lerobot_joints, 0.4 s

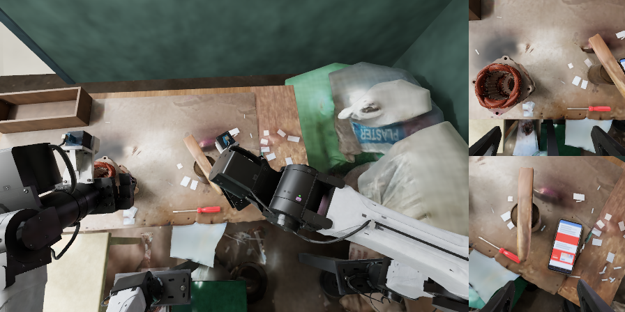R joints 61 106 101 -59 15 27, 253 59 211, 43 24 -87, 50 -86 1, 66. L joints 10 62 71 -72 5 8, 240 337 254, 48 0 -88, 1 -100 0, 94. Camera 113 78 727, 35 -2 -94, -5 -100 0
{"right_j1.pos": 61.2, "right_j2.pos": 106.2, "right_j3.pos": 100.8, "right_j4.pos": -59.1, "right_j5.pos": 15.4, "right_j6.pos": 27.0, "right_grip.pos": 69, "left_j1.pos": 10.3, "left_j2.pos": 61.7, "left_j3.pos": 71.4, "left_j4.pos": -71.6, "left_j5.pos": 5.1, "left_j6.pos": 8.3, "left_grip.pos": 99}

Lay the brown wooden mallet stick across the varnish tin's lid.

{"right_j1.pos": 61.6, "right_j2.pos": 104.3, "right_j3.pos": 100.8, "right_j4.pos": -60.1, "right_j5.pos": 16.2, "right_j6.pos": 27.6, "right_grip.pos": 70, "left_j1.pos": 10.3, "left_j2.pos": 61.7, "left_j3.pos": 71.4, "left_j4.pos": -71.6, "left_j5.pos": 5.1, "left_j6.pos": 8.3, "left_grip.pos": 100}
